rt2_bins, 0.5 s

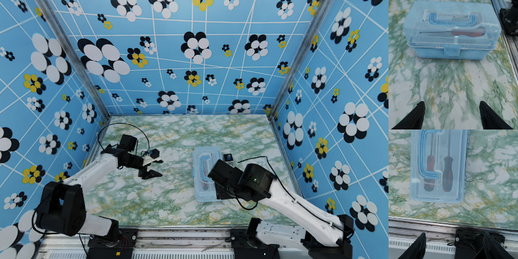R 136 -177 244, 36 3 -93, 12 -99 1, 70. L 264 116 151, 5 -81 -59, -100 -9 4, 69. Camera -114 -53 901, 63 1 -77, 1 -100 -1

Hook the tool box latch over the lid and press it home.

1 128 128 128 128 128 128 63 128 128 128 128 128 128 64
